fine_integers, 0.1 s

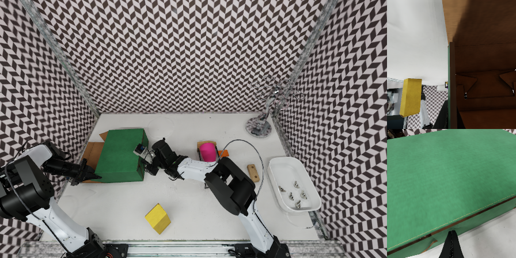R 349 187 81, 29 82 -50, 94 -33 0, 0. L 275 372 82, 6 -72 -69, 100 3 5, 4. Camera -42 -53 797, 64 0 -77, 0 -100 -1
34875,18700,8125,-18859,-13370,-10931,10,27503,37160,8222,17207,17354,-6749,380

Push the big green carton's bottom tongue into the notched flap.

34162,19411,8598,-18544,-13420,-10891,92,27375,36737,8182,16927,17562,-7317,0
